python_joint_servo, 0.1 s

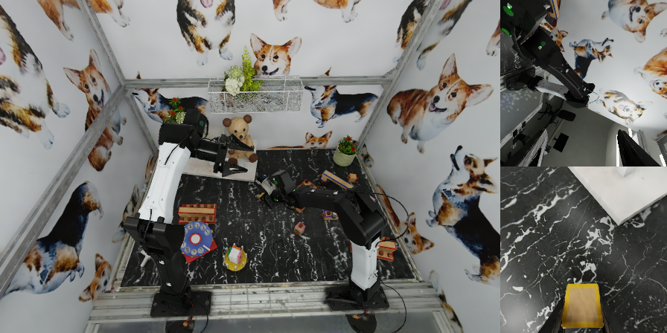R joints 32 114 69 -3 -9 -10, 407 -8 51, 46 49 -74, 73 -68 0, 31. L joints -12 106 129 -90 75 -45, 300 70 419, -10 -96 -26, 33 -28 90, 67. Camera -130 71 884, 65 -2 -76, -3 -100 0
right.servo_j([0.566, 1.994, 1.202, -0.049, -0.163, -0.182])
right.gripper.move(0.031)
left.servo_j([-0.211, 1.852, 2.250, -1.565, 1.301, -0.780])
left.gripper.move(0.067)

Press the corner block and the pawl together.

right.servo_j([0.624, 1.959, 1.185, -0.063, -0.239, -0.257])
right.gripper.move(0.000)
left.gripper.move(0.068)
